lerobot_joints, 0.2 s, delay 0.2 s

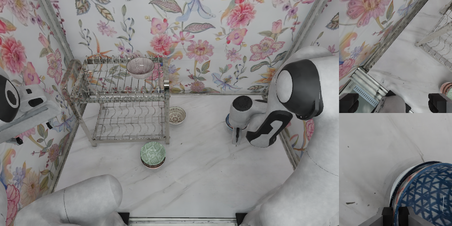R joints 19 16 -22 -147 -72 173 39, 441 -290 73, 25 -23 -94, 93 -20 30, 6. L joints 25 -58 11 -157 9 99 34, 201 470 386, 0 0 -100, 64 -77 0, 78. Camera -129 54 880, 64 0 -77, 0 -100 0
{"right_j1.pos": 19.4, "right_j2.pos": 16.2, "right_j3.pos": -21.9, "right_j4.pos": -147.2, "right_j5.pos": -72.2, "right_j6.pos": 172.6, "right_j7.pos": 38.7, "right_grip.pos": 7, "left_j1.pos": 24.6, "left_j2.pos": -58.4, "left_j3.pos": 11.2, "left_j4.pos": -156.9, "left_j5.pos": 9.5, "left_j6.pos": 98.8, "left_j7.pos": 34.2, "left_grip.pos": 100}

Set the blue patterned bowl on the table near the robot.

{"right_j1.pos": 18.2, "right_j2.pos": 9.6, "right_j3.pos": -19.3, "right_j4.pos": -150.3, "right_j5.pos": -62.4, "right_j6.pos": 168.7, "right_j7.pos": 28.8, "right_grip.pos": 0, "left_j1.pos": 24.6, "left_j2.pos": -58.4, "left_j3.pos": 11.2, "left_j4.pos": -156.9, "left_j5.pos": 9.5, "left_j6.pos": 98.8, "left_j7.pos": 34.2, "left_grip.pos": 100}
